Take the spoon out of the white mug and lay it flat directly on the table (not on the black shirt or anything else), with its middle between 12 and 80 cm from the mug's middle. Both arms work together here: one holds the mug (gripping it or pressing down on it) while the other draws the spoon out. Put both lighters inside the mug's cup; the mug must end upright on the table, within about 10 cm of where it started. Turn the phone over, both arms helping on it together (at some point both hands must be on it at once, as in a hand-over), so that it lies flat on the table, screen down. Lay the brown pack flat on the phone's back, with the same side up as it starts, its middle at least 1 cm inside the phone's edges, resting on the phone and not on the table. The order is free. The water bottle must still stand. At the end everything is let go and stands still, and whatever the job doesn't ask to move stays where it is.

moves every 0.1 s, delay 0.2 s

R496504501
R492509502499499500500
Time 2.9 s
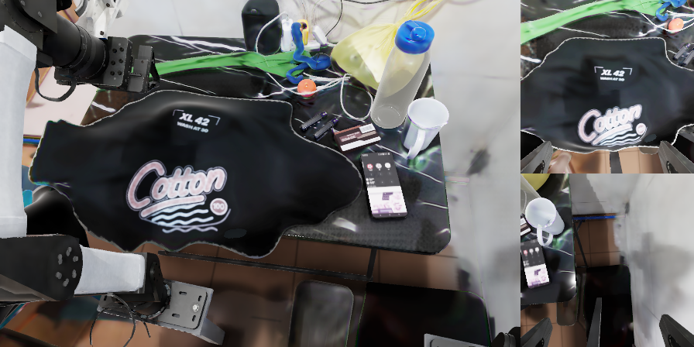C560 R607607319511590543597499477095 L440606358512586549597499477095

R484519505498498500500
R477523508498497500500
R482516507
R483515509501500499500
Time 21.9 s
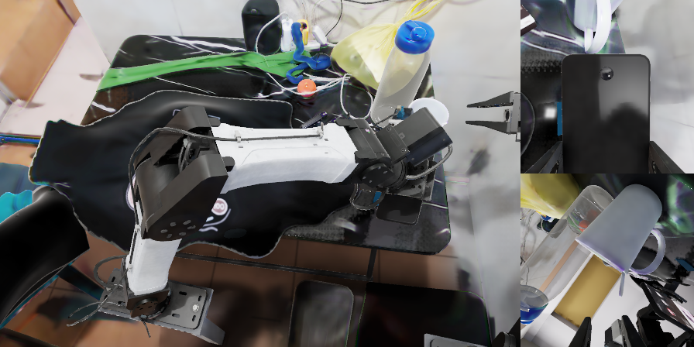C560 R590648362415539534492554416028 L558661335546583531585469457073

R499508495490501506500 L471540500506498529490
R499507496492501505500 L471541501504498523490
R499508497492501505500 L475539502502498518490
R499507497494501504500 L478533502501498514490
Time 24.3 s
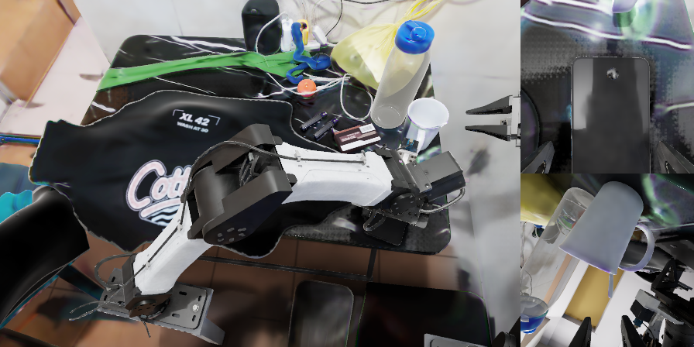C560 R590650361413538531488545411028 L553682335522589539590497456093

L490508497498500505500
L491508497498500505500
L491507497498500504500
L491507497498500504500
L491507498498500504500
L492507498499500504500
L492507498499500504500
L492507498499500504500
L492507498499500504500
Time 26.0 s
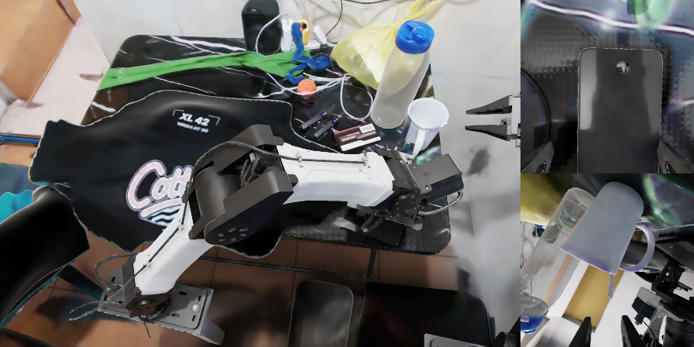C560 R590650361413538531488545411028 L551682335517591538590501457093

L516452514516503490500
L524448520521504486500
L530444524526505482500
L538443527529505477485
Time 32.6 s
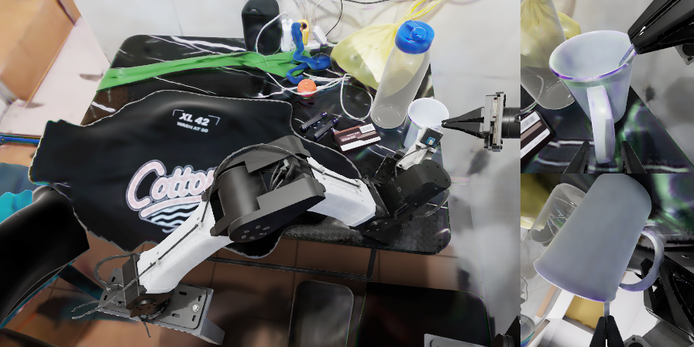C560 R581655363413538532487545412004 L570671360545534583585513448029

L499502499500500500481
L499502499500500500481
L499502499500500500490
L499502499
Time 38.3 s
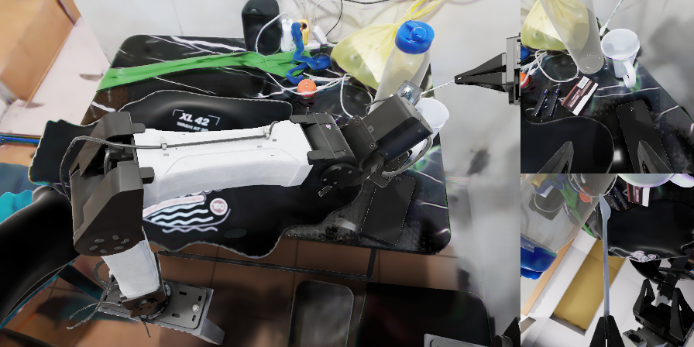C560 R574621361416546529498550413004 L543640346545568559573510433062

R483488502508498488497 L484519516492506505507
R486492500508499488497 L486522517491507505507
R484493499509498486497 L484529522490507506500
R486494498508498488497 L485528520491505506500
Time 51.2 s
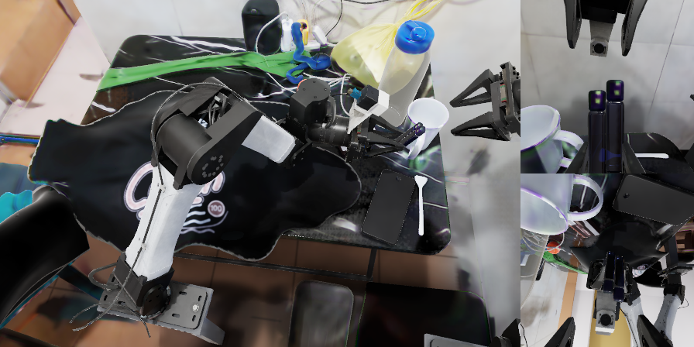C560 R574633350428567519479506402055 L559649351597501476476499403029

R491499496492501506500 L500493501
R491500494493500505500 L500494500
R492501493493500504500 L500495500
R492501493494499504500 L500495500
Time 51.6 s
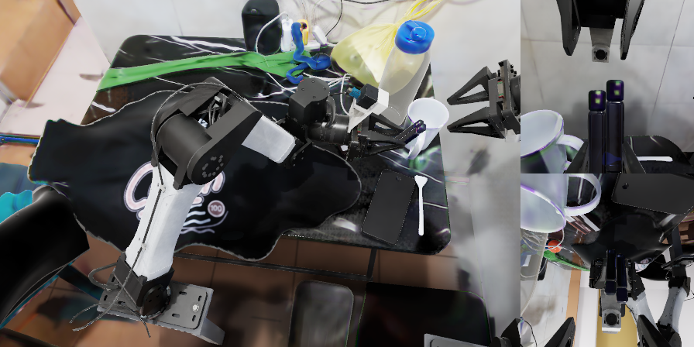C560 R573633350427565520476502403055 L559648351597500477477500403029

R492501493494499504500 L500496500
R493501493494499503500 L500497500
R496501495495499502500
R498500497
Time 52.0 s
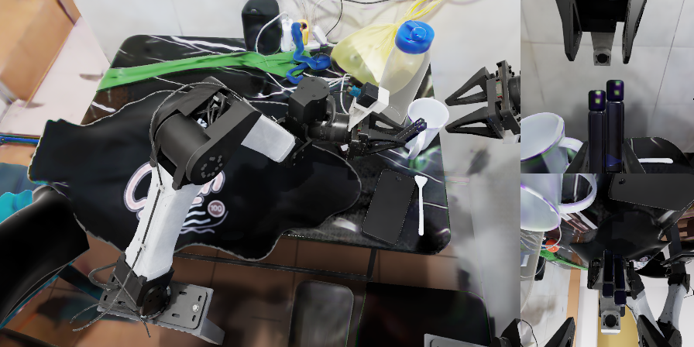C560 R572633350425564517476499403055 L559646351597500477477501403029

L500502500
L500502500
L500502500
L500502500
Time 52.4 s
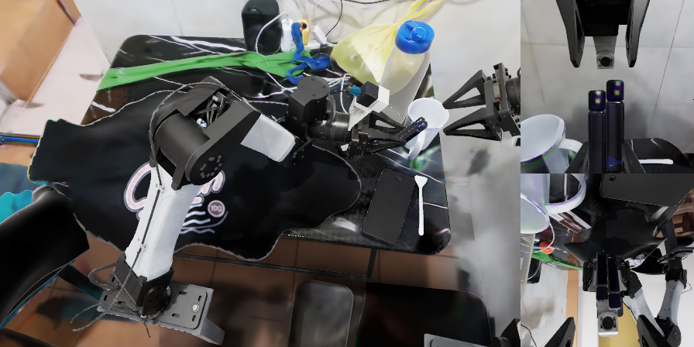C560 R571633349424563515477495403055 L559646351597500477477501403029

hold
hold
R496504501
R491508501
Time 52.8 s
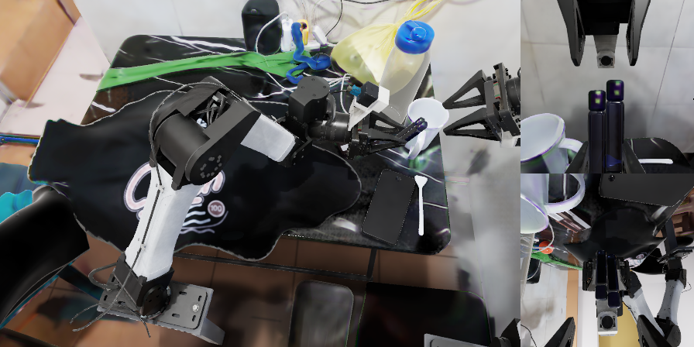C560 R571633349424563515477495403055 L559646351597500477477501403029

R486514502
R483518501
R486513503
R490507505504502499500
R494501505506502499500
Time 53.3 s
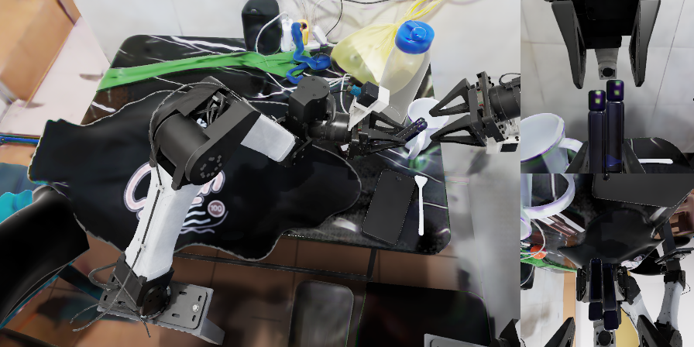C560 R566639348424563511479491403055 L559646351597500477477501403029

R496499503505502499500
R498496502505502499500
R499494501505501499500
R500493499504501499500
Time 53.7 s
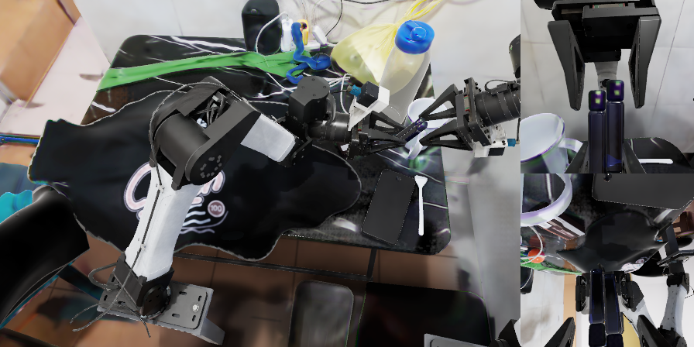C560 R564641350424563513477492403055 L559646351597500477477501403029

R500493498504501499500
R500493498504501499500
R500493498504501499500
R500494499503500499467
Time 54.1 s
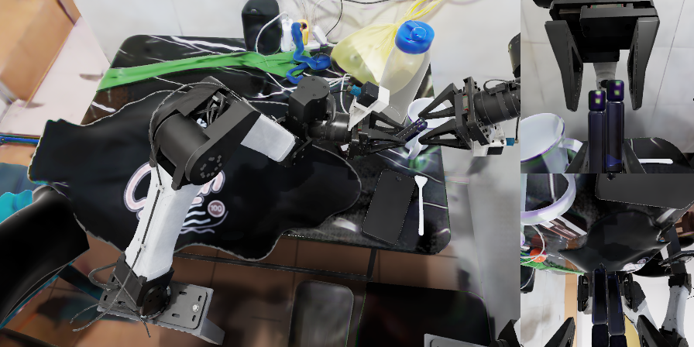C560 R564641350424563514477494403055 L559646351597500477477501403029

R500497500502500500467
R501501500500500500483
R501502500500500500495
R500502500500500500495
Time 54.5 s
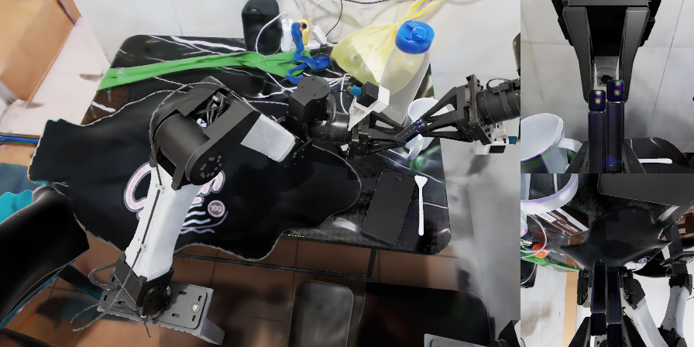C560 R564639350424563516476496403028 L559646351597500477477501403029

hold
R501501500500500500506
hold
L500500500500499500526
L500500500500499500526
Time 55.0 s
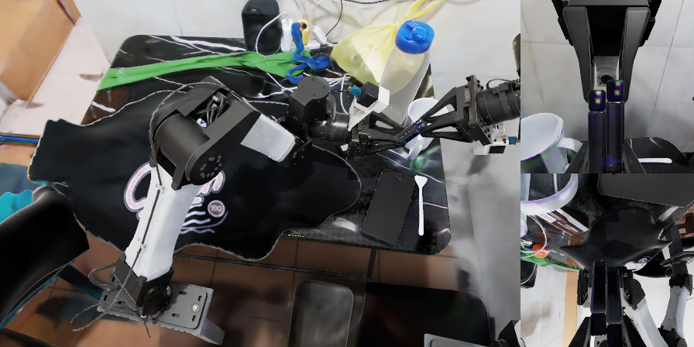C560 R564639350424563516476496403028 L559646351597500476476501403029

L500500500500500500516
hold
hold
hold
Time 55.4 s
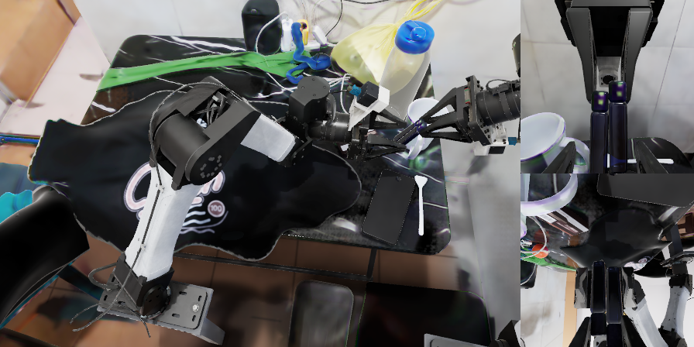C560 R564640350424563516477497403027 L559646352597500477477501403054

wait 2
R502496500 L493501501
R504491500 L487501502
R509487506498502498500 L477504505500499501500
R514484512497503496500 L468506507500498503500
R520492523495507492500 L465507513501496507500
R523504529490510489500 L467507516502494510500
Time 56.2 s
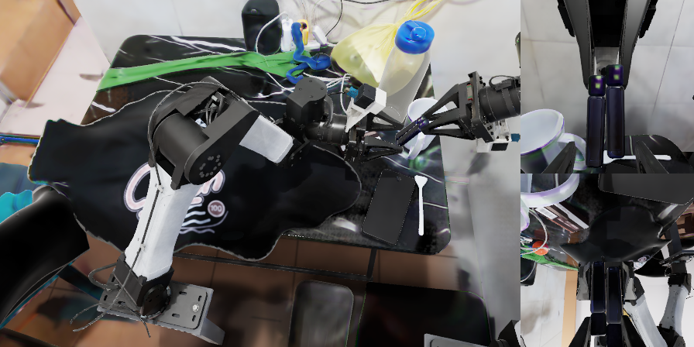C560 R565635351425564518476499403027 L555649352598501478478499402054

R523516533487512486500 L477513515502492514500
R523520536486514485500 L485521514501491518500
R519519527487512487500 L490526511499492517500
R518519524487512488500 L491529514498490519500
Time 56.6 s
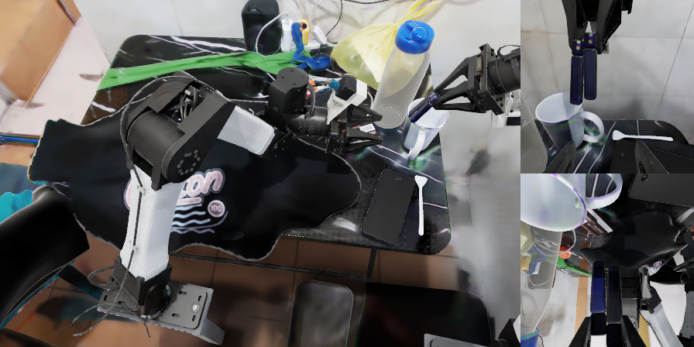C560 R572634363435573521468499405027 L549648358598510486486501401054

R516519524487511488500 L492526519500488521500
R513518521489509489500 L493522522501486522510
R510518515490508491500 L493519523502485523510
R506516502490506494500 L491522522502485524512
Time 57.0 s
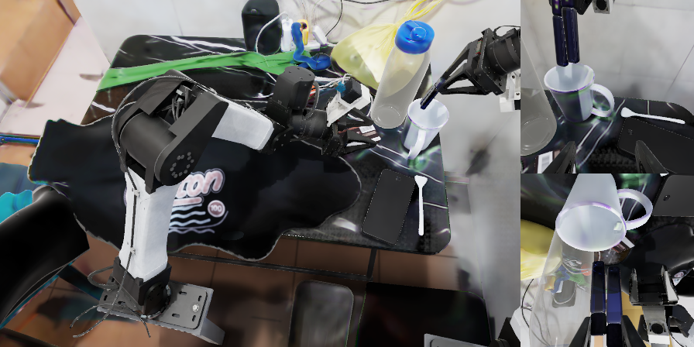C560 R577636373445580523458498409027 L548656363596528496497497400059

R503511499492504496500 L491526520501485525508
R501510498494503498500 L491526517500486525511
R500510499495502498500 L491524515500487522507
R500511499496502499500 L490524513499489520500
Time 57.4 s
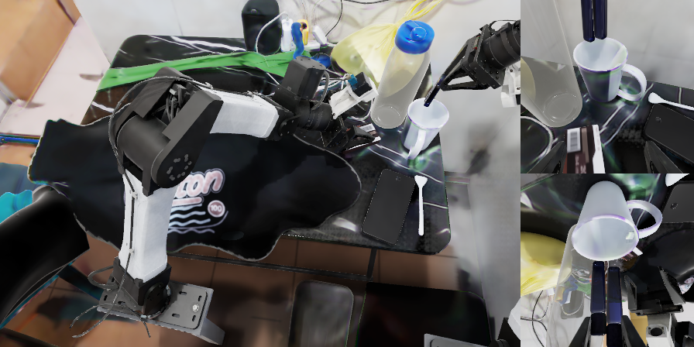C560 R578637374449583521455495411027 L547661370588547511512501401074

R500511499496501499500 L489523507498493515500
R500510500496501499500 L490524505498494514500
R500508501497501499500 L492525504498495513500
R500505501 L494525504498495513500
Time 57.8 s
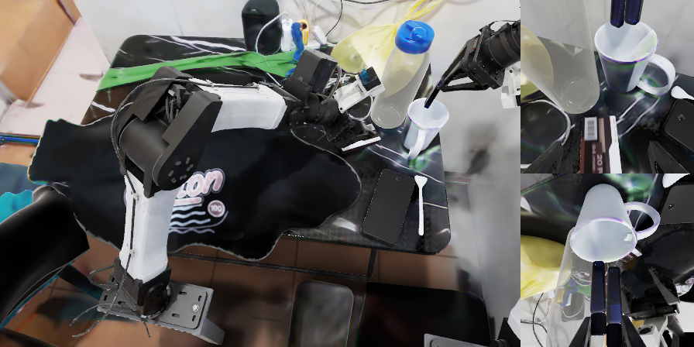C560 R578639373450584520454493412027 L546663374579558520522504402077

L495524504498496512500
R501496500 L494524504498496512500
R500495500 L493524504497496511500
R500496500 L494521501497497509500
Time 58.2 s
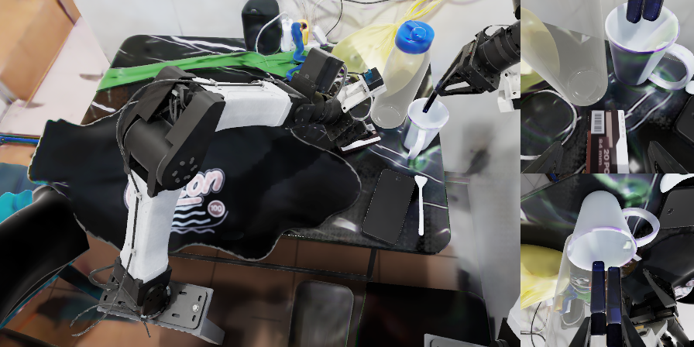C560 R578641373450585518453491412027 L545665377573564524526507404077

R500495500 L494520499497499507500
R500496500 L495518497497500506500
R500496500 L497516497498501505500
R500496500 L498515498498501504500
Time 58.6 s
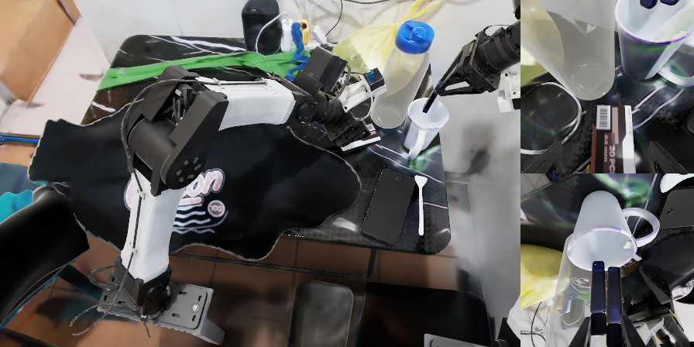C560 R578641374450585518453491412027 L544667378570567526528508404077

R500497500 L498515498498501504500
R500497500 L498513497498501503500
R500497500 L498508498
R500497500 L500502499
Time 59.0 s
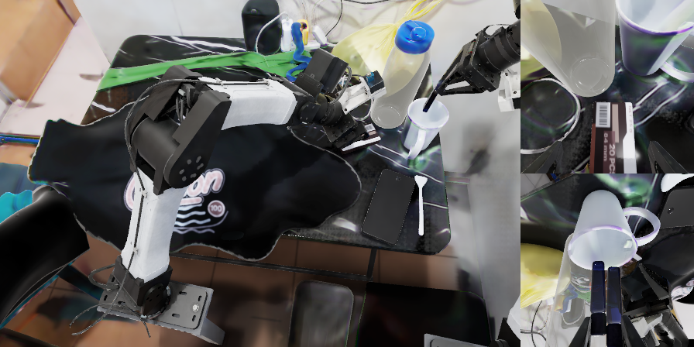C560 R578641374450585518453491412027 L544670377568569525528507404077

R500497500
R500498499
hold
hold
